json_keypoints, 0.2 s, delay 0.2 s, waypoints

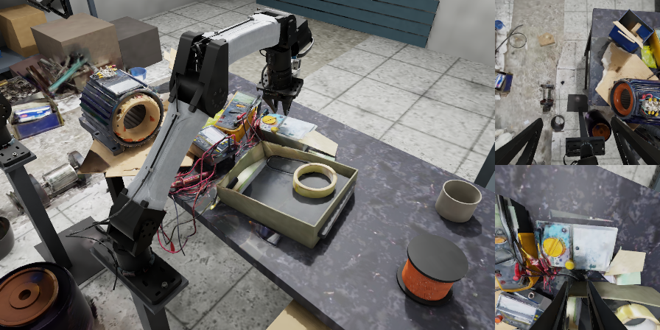R 511 -273 109, 21 5 -98, 25 -97 0, 29. L 279 342 293, 45 -2 -89, -1 -100 2, 95. Camera -205 -760 635, 59 50 -64, 64 -76 0
{"right": {"points": [486.1, -278.4, 226.5, 504.8, -249.2, 109.1, 516.7, -296.3, 109.3]}, "left": {"points": [225.7, 343.9, 400.7, 278.4, 284.2, 294.3, 280.1, 398.8, 292.5]}}

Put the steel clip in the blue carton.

{"right": {"points": [473.6, -300.1, 208.5, 476.0, -276.9, 88.2, 486.1, -325.4, 89.2]}, "left": {"points": [225.6, 343.9, 400.8, 278.4, 284.1, 294.4, 280.1, 398.7, 292.6]}}
